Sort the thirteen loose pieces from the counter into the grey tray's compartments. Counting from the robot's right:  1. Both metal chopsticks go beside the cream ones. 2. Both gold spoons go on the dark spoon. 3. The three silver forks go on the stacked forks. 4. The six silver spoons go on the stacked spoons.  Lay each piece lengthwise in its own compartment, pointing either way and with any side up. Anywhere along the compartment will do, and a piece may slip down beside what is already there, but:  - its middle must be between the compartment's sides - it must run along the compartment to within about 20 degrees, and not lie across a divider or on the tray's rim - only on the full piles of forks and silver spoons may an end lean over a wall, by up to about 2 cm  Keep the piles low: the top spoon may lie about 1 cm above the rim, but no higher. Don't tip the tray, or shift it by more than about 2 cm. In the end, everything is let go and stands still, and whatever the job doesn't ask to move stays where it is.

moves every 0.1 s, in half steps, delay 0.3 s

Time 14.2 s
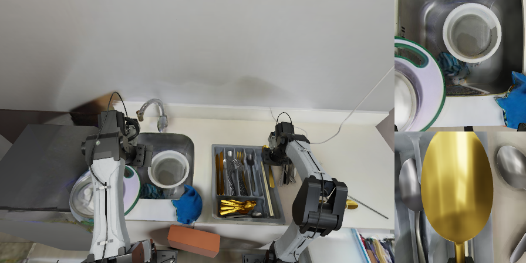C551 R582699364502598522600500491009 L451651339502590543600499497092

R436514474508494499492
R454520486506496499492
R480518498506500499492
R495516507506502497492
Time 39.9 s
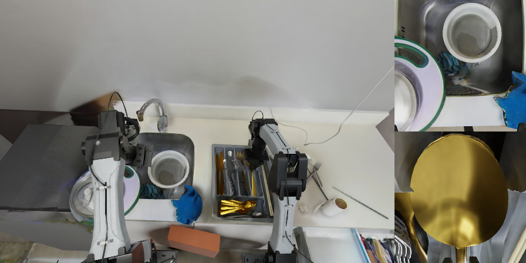C551 R569712363499596473600499495016 L451651339502590543600499497092

R509414509518516502500
R516434512518522502500
R520444512518528502500
R522444511518532502500
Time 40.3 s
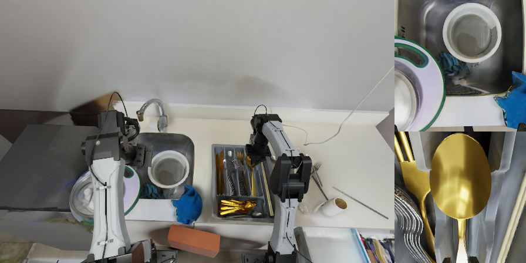C551 R569702365499598480600500495016 L451651339502590543600499497092

R532442516520544502500
R541440519522552501500
R549444522521558504500
R551448524521560504500
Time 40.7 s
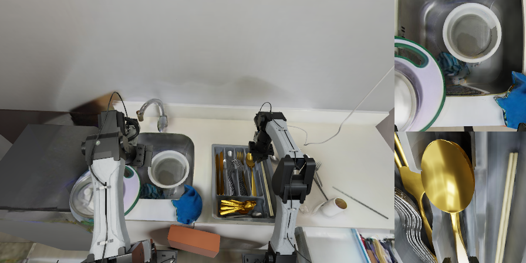C551 R572699366498599483599499483016 L451651339502590543600499497092

R549464524517562504500
R547480522513562504500
R549482522513562506500
R551484520511562507500
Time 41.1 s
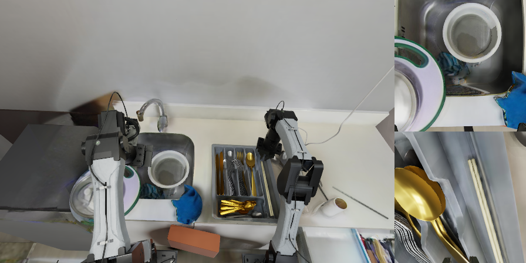C551 R582697369496599489590499457016 L451651339502590543600499497092

R551484520511562505500
R551486520509562505500
R551492518507562505500
R552494516507562507500
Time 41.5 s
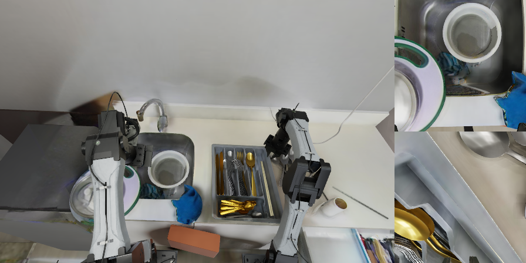C551 R590695370494600494577501436016 L451651339502590543600499497092

R554496514507562507500
R554492514507562505500
R554492512507562505500
R552492512507560505500
